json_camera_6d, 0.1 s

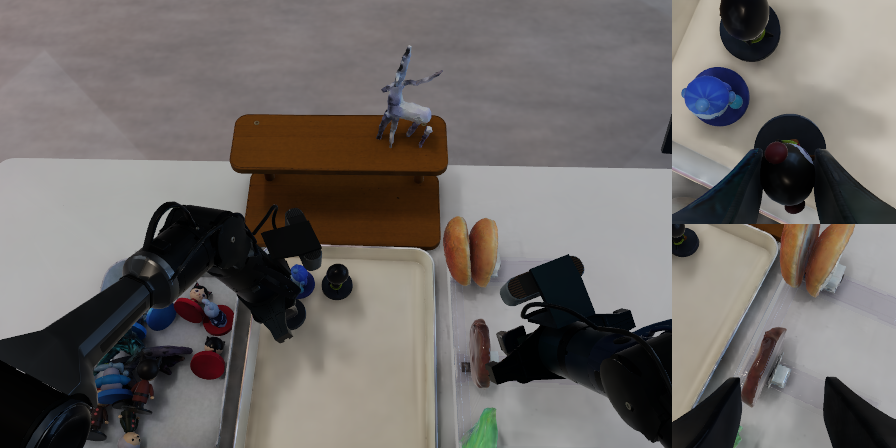R 207 118 721, -17 1 98, 93 -33 17, 42. L -68 101 867, 30 41 86, 40 77 -51, 26. Camera 866, -4 -53 -85
{"right": {"position": [0.207, 0.118, 0.721], "rotation": [-0.328, -0.943, -0.049, 0.929, -0.332, 0.166], "gripper": 0.042}, "left": {"position": [-0.068, 0.101, 0.867], "rotation": [0.869, -0.491, -0.062, 0.397, 0.766, -0.506], "gripper": 0.026}}

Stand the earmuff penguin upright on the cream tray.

{"right": {"position": [0.207, 0.117, 0.721], "rotation": [-0.318, -0.946, -0.060, 0.931, -0.324, 0.171], "gripper": 0.043}, "left": {"position": [-0.069, 0.099, 0.868], "rotation": [0.873, -0.483, -0.065, 0.391, 0.774, -0.498], "gripper": 0.000}}
